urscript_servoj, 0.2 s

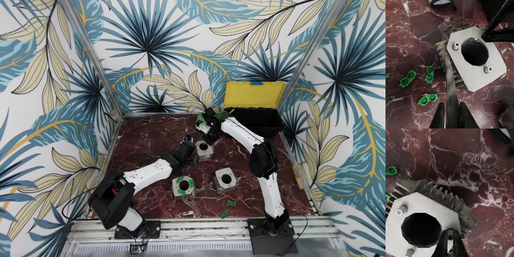R joints 31 129 119 -68 -2 -10, 413 -42 108, 14 15 -98, 66 -75 -1, 7. L joints -41 87 51 -11 -9 -29, 321 55 116, 59 -33 -73, -23 -94 24, 17. Camera -102 69 880, 62 -2 -78, -2 -100 1
servoj([0.5476, 2.2519, 2.0852, -1.1841, -0.0313, -0.1740]) # right
rq_move(236) # right
servoj([-0.7148, 1.5269, 0.8975, -0.1838, -0.1527, -0.5126]) # left
rq_move(208) # left

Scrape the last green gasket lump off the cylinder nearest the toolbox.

servoj([0.5453, 2.2563, 2.0818, -1.1814, -0.0249, -0.1777]) # right
rq_move(255) # right
servoj([-0.7030, 1.4979, 0.8946, -0.1713, -0.1687, -0.5162]) # left
rq_move(255) # left
